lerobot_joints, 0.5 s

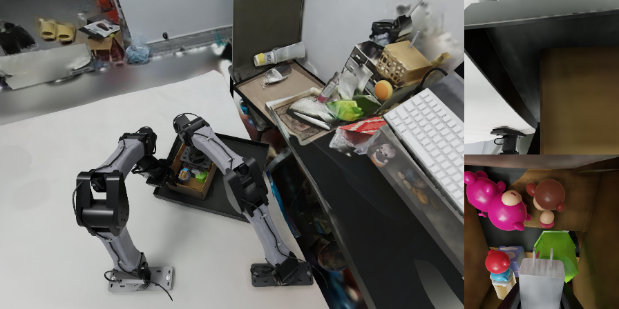R joints 36 135 124 -77 -5 54, 367 57 75, -4 9 -100, -32 -94 -7, 36. L joints -3 109 78 -67 29 -68, 309 139 75, -15 -46 -87, 93 -37 3, 3. Camera -85 -50 945, 51 -3 -86, -3 -100 2
{"right_j1.pos": 36.2, "right_j2.pos": 134.7, "right_j3.pos": 123.8, "right_j4.pos": -77.0, "right_j5.pos": -4.9, "right_j6.pos": 54.2, "right_grip.pos": 39, "left_j1.pos": -2.8, "left_j2.pos": 108.5, "left_j3.pos": 77.9, "left_j4.pos": -67.3, "left_j5.pos": 28.7, "left_j6.pos": -68.5, "left_grip.pos": 4}

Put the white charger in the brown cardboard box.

{"right_j1.pos": 35.9, "right_j2.pos": 134.2, "right_j3.pos": 124.1, "right_j4.pos": -78.1, "right_j5.pos": -4.3, "right_j6.pos": 54.0, "right_grip.pos": 0, "left_j1.pos": -2.8, "left_j2.pos": 108.5, "left_j3.pos": 77.9, "left_j4.pos": -67.3, "left_j5.pos": 28.7, "left_j6.pos": -68.5, "left_grip.pos": 0}
